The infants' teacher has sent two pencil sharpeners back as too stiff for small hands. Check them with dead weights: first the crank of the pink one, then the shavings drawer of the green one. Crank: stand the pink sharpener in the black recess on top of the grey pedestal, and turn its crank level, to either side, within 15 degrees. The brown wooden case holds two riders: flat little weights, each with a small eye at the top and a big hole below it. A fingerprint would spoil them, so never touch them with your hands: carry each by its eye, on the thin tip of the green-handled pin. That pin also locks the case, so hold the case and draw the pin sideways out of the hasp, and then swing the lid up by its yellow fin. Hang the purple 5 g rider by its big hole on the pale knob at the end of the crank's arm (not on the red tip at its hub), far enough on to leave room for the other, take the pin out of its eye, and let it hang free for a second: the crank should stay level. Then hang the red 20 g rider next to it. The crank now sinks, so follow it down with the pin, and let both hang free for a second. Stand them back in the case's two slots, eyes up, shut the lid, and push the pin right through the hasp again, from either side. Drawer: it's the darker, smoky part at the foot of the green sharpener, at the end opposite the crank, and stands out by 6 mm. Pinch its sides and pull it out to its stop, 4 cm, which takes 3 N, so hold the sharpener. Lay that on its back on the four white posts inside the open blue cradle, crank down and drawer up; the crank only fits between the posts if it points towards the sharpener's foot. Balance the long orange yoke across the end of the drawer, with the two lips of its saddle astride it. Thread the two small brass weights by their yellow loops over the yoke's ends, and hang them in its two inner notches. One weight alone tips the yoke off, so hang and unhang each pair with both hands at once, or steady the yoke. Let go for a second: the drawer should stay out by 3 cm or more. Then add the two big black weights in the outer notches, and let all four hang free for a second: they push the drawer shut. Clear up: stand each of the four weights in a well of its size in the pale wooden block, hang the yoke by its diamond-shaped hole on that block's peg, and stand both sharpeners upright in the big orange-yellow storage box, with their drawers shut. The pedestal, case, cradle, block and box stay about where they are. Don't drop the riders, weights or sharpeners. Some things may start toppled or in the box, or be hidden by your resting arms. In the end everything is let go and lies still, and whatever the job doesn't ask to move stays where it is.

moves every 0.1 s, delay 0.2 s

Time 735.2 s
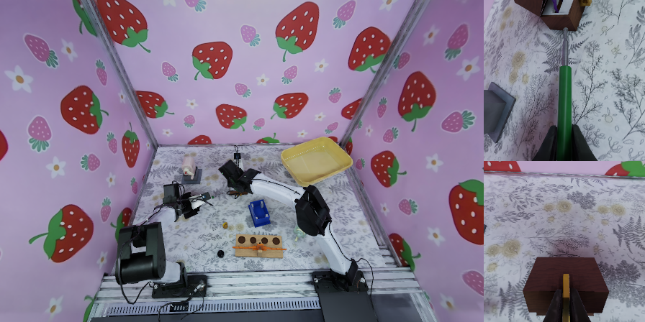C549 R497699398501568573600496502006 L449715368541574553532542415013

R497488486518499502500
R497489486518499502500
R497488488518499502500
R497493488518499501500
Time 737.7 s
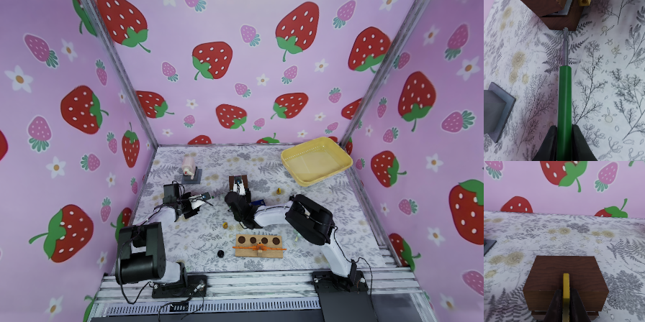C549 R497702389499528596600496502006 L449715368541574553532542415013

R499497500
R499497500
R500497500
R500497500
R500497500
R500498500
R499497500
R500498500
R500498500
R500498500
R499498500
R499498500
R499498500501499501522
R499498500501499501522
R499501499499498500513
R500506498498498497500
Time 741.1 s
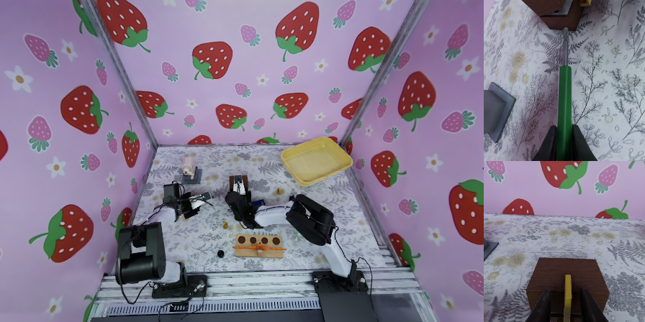C549 R497700389498527596600498502028 L449715368541574553532542415013

R510492487494494498500
R514499491490490496500
R515504494486485495500
R514506496484481495500
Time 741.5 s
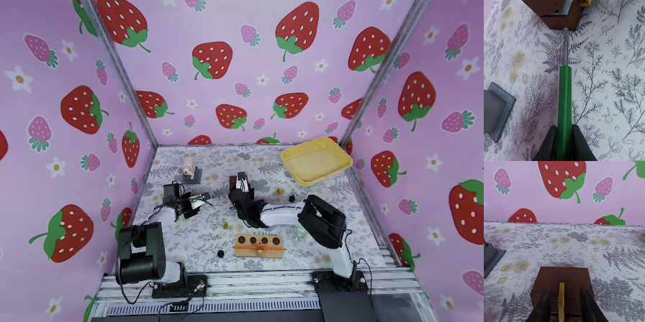C549 R500692387495527596600500506028 L449715368541574553532542415013

R511509499483478494500
R507513498482476493500
R499519506483478493500
R494524513485480492500
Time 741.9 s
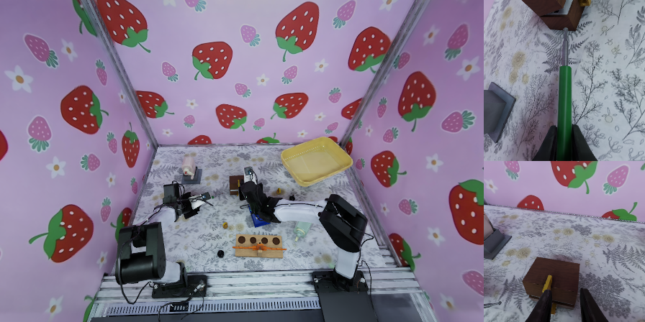C549 R505689387481540590598499521028 L449715368541574553532542415013

R489523517488484494500
R486520518492487496500
R487526510493491495500
R490530503494493494500
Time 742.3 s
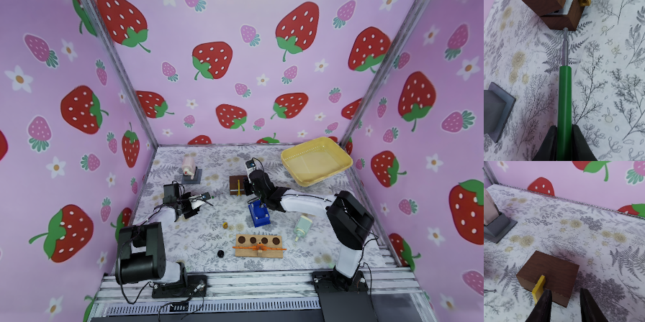C549 R506691392469551581593498536028 L449715368541574553532542415013

R492524501495496496500
R494517502497498497500
R495512503
R495511504
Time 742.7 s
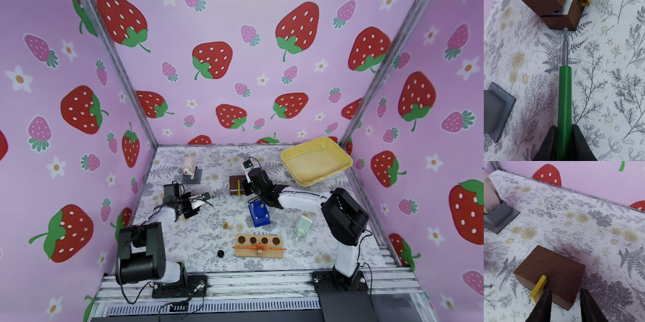C549 R505696393467555576591497542028 L449715368541574553532542415013

R495511504
R495511504
R496510502
R498506501
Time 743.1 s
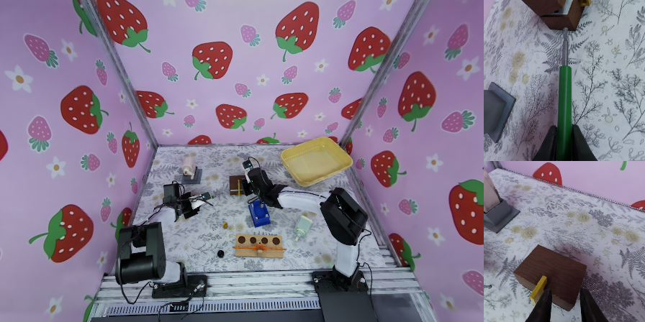C549 R504697393467556576591496542028 L449715368541574553532542415013

hold
hold
hold
hold
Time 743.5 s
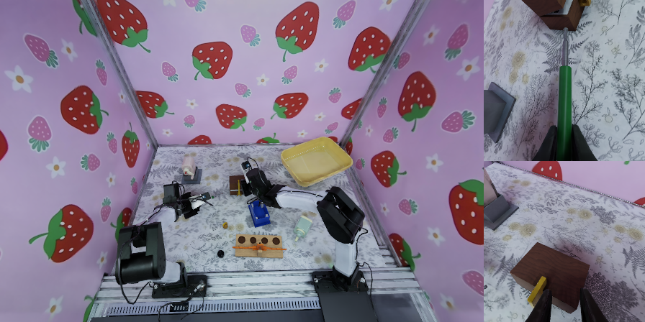C549 R504699394467557575590496543028 L449715368541574553532542415013

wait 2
R501506498 L501497507500502500490
R503511496499499499500 L502494514500505500490
R503517495 L511500520496512499490
R504523493498499498500 L520508519491518498490
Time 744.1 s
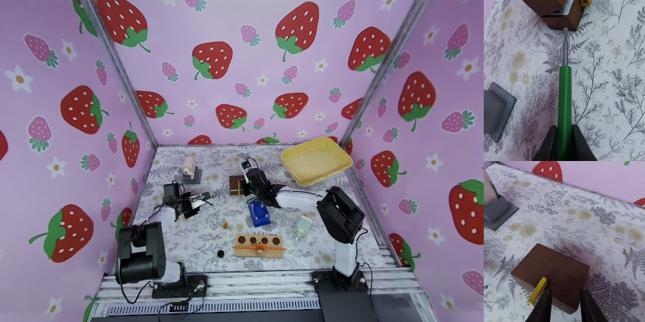C549 R503699394467557575590496543028 L449714370541574553532542415013

R502523495499500499500 L525517517486523496490
R500520498 L528521514483526496490
R499513501502500502500 L528519509483525495490
R499512502 L529517502484522495490
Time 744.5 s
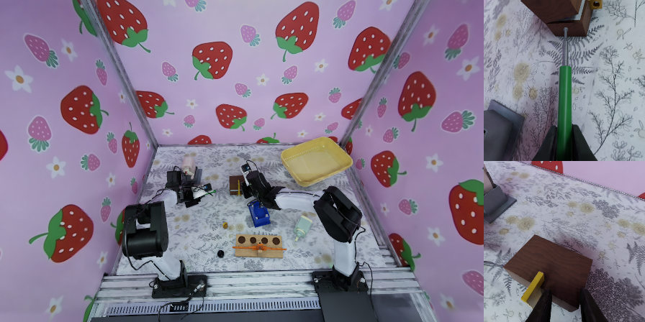C549 R504704393467558574590495543028 L451716381548578541519536409013

R500515500 L528517487485517495490
R501517498 L525518477485512495490
R503516497 L521517475487508496490
R505516496 L514515480490504497490
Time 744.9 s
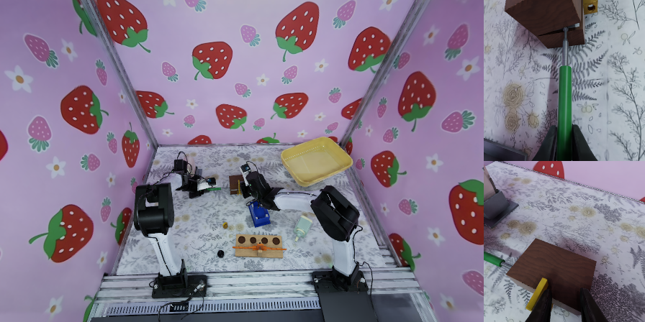C549 R502704394465555576590497543028 L457720388555580525503528404013

R505516496498501498500 L507513484492502499490
R505516496498501498500 L505512485492502499490
R505516496498501498500 L505513485492502500490
R505516496498501498500 L505512485492502499490
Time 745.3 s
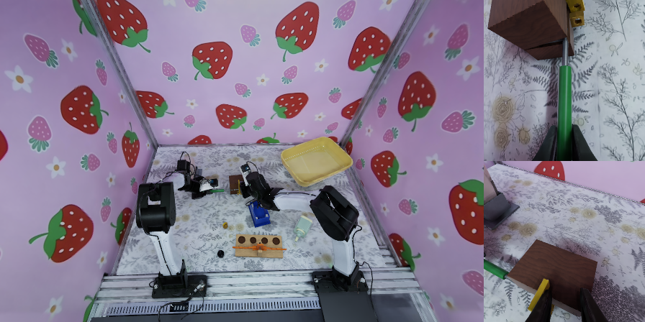C549 R502704394465554576590497543028 L460720386558579521501525403013

R505515496497501497500 L505512485492502499490
R505515496497501497500 L505513485492502500490
R505515496497501497500 L505512485493502500490
R505515496497501497500 L504511486493502500490
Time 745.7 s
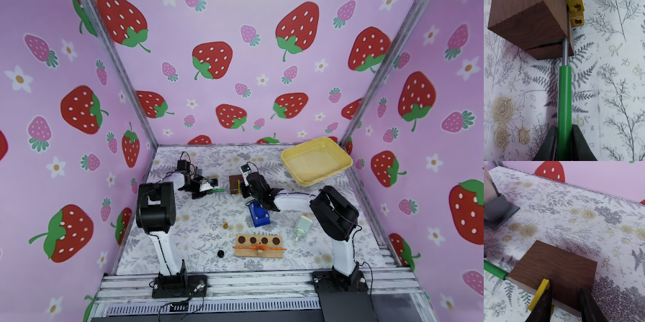C549 R502704395464553577590498543028 L460721386558579520501525403013

R505512497497501497500 L503511486494501501490
R505512497497501497500 L503511487494501501490
R505512497497501497500 L503510487494501501490
R505512497497501497500 L503510487494501501490
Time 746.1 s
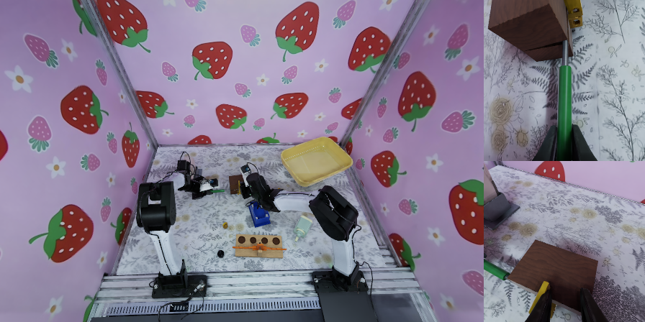C549 R502705394464553577590498543028 L460721386559578520501524403013

R505512497497501497500 L503510487494501501490
R505512497496501497500 L503510487494501501490
R505512497496501497500 L503510487494501501490
R505512497497501497500 L503510487494501501490
R505512497497500497500 L503510487494501501490
R505512497497500497500 L503510487494501501490
R505512496497500497500 L503510487494501501490
R504512496497500496500 L503510487494502501490
R502504498496500496500 L501505492497501501490
R501496501496500496500 L499501497500500500490
R501496500496500496500 L499501497
R501496500498500497500 L499501496
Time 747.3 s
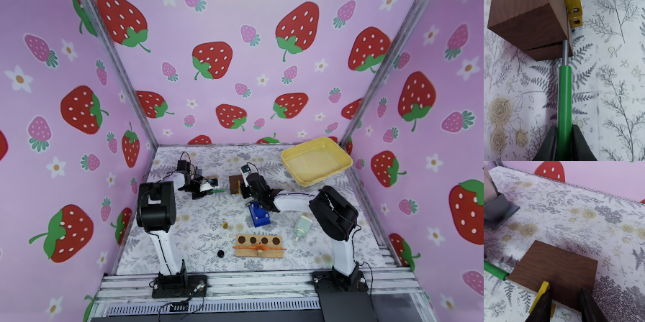C549 R502705394465554577590498543028 L460721386559578519501523403013

R500497499 L500501496
R501496500 L500501496
R501496500 L499501496
R501496500 L499501496
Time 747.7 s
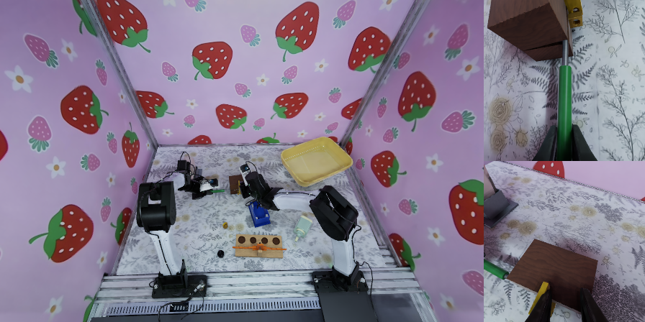C549 R502705394466556576590497543028 L460721386559578519501523403013

R501497500 L500501496
R501497500 L500501496
R501497500 L499500497
R501497500 L500500497
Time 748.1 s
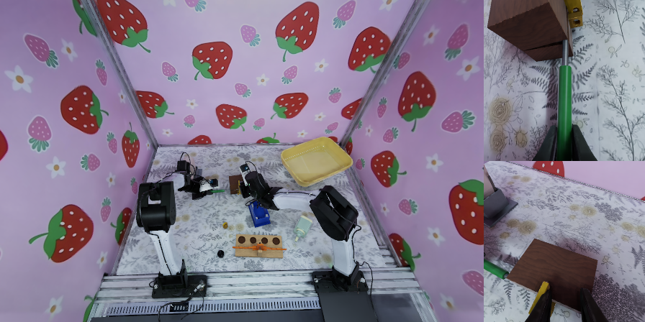C549 R502705394466557575590496543028 L460721386560578520501524403013

R501497500 L500500497
R501497500 L499500497
R500497500 L499500497
R500497500 L500500492
R501497500 L500500487
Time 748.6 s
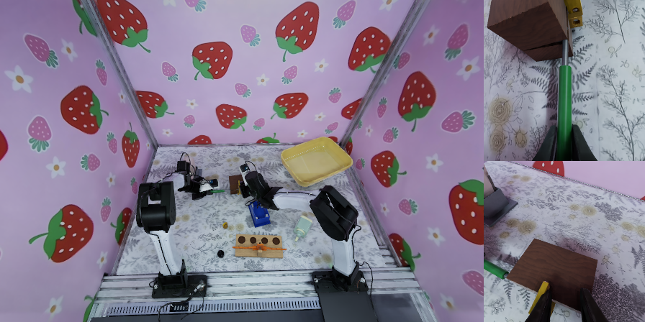C549 R502705394466557575590496543028 L460721386560577520501524403013

R501497500 L500500489
R498492503502500503500 L498493505504499500490
R497492503502500503500 L496480526512497498490
R497492502502500503500 L496478532514497498490
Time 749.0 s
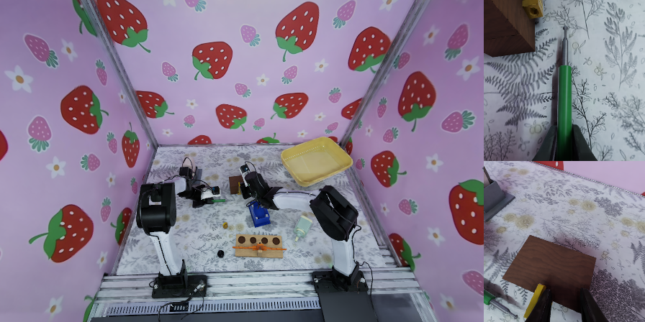C549 R503706394468559574590495543028 L462727374558581508498511401013

R496492502502500503500 L496477532514497497490
R497492502502500503500 L497477532514497497490
R497492503502500503500 L498478531514497497490
R497493502502500503500 L499481527512497497490
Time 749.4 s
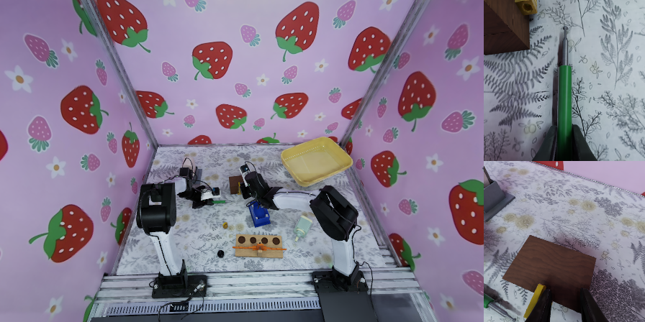C549 R503706394468559574590495543028 L461727374557581508498511401013

R497492502502500503500 L499487520509498497490
R497493502502500502500 L501493511504499497490
R498495501 L501497505
R499496501 L502500501
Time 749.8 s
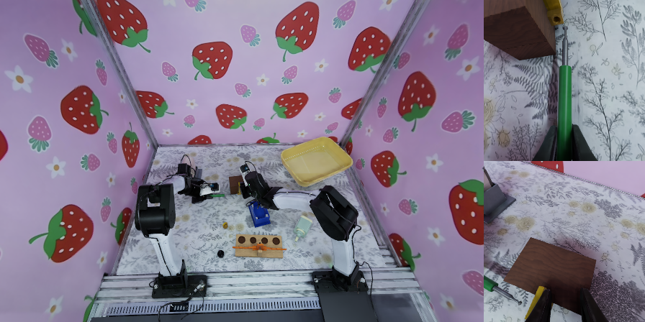C549 R503705394467558575590495543028 L461722381558580517499522402013

R500497501 L501502499
R500497500 L500503499
R500498500 L500503498
L500503498
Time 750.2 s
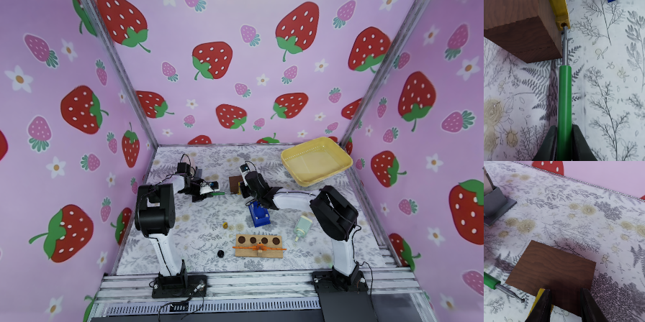C549 R502705394467557575590496543028 L461721382559578519500523403013

R500498500 L500503498
L500503499
L500503499
L500503499
L500503499
L500503499
L500503499
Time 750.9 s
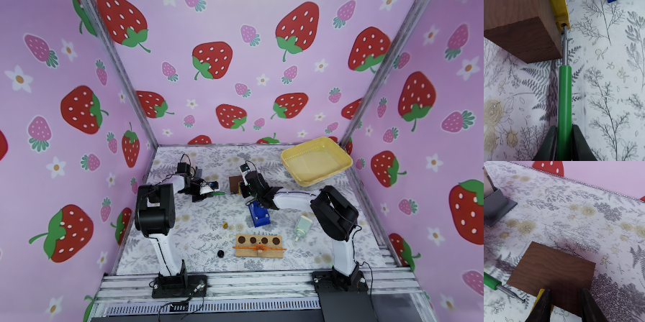C549 R502704394467557575590496543028 L461721382560578519500523403013

L500503499
L500501499
hold
hold
hold
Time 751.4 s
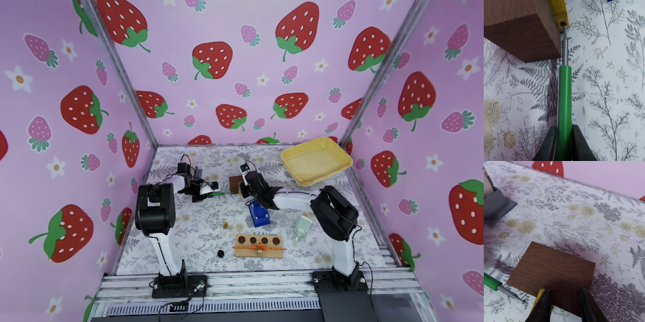C549 R502704394467557575590496543028 L461721382560578518500522402013

hold
R505511501498499499500 L504505499498498501490
R510522501497498498500 L508510497495497501490
R508518503498495499500 L506510498493495501490
R504513506499493501500 L503509499493493501490
R497508504500491501500 L499506501495494502490
R493508500500491501500 L498503502498496502490
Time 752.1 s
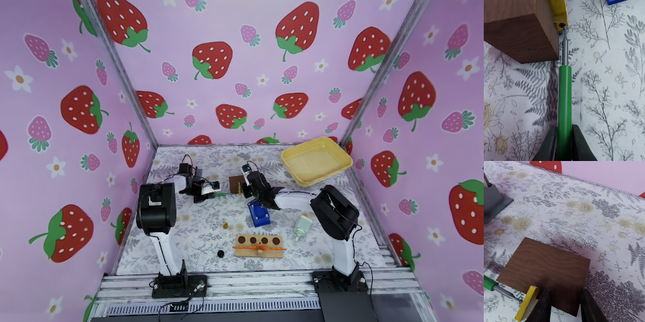C549 R505706395466557575590496543028 L463723381560579516503517402013

R492510497499492500500 L498503502499498503490
R494511496499494499500 L498503501500499503490
R497512497498495499500 L498503501
R498512498499496499500 L499503500
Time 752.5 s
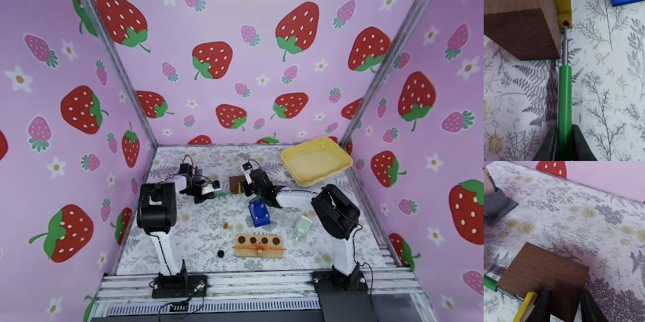C549 R504705396462556574588497548028 L463723381560579515507514401013

R498512498498497499500 L499503500
R499512498499498499500
R500512499
R500512499
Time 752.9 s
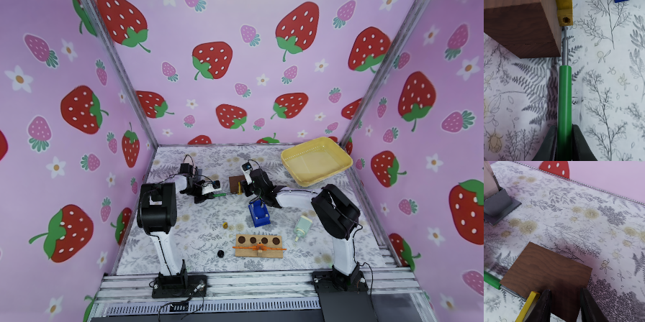C549 R503705396460556573587497549028 L462724381558580515507514401013

R500510499
R501507499
R501507499
R501507499
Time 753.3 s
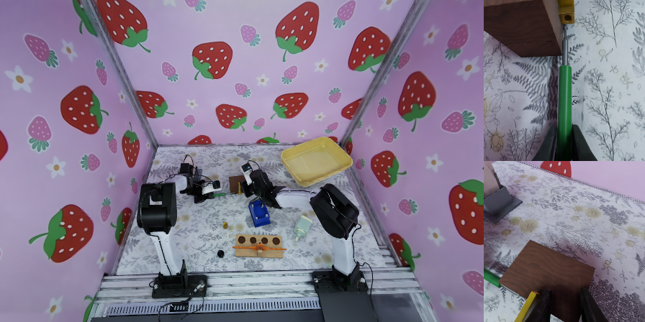C549 R503706396460555573586497550028 L462724381557580516507515401013

R502506498
R502506498 L501501498
R502506498
R502506498
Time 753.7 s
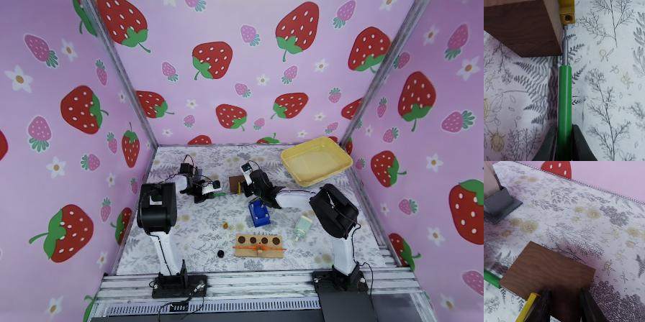C549 R503706397459555573586497550028 L462724381557580516507515401013

R502506498
R502506498
R502506498
R502506498
R502506498 L503499500
R502505498 L507499500
R502505498 L506499500
R502505498 L504499500
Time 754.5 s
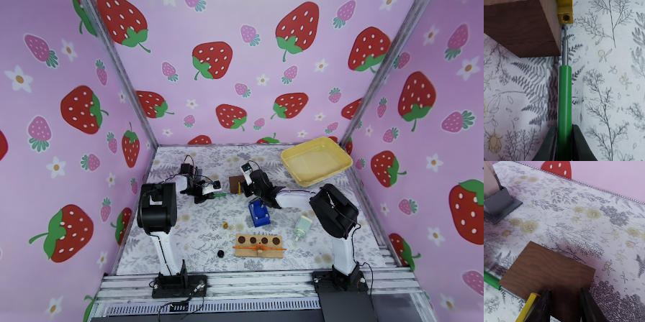C549 R503706397459555573586497550028 L463724381557580516507514401013

R502505498
R502505498 L499498501
R502505498 L499498502
R502505498 L499498502
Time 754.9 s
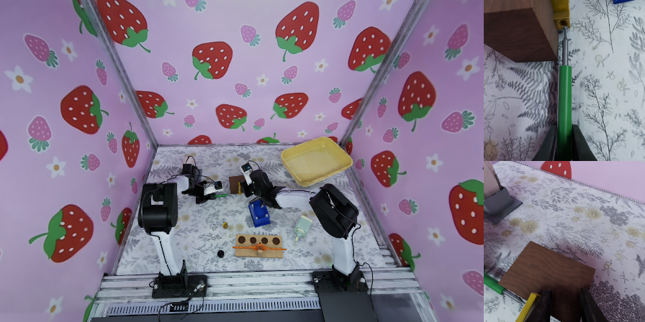C549 R503706397459555573586497550028 L464724380558580515507514401013

R501504499 L499498502
R501503499 L499498502
R501503499 L499498501
R501503499 L499498501
R501503499 L499498501
R501503499 L499498501
R501503499
R501503499
R501503499
R501503499
R501503499
R501503499 L499498501501499499490
R501503499 L499498502
R501503499 L499498501
R500503499
R501503499
R501503499
R501503499
R501502499
R501502499
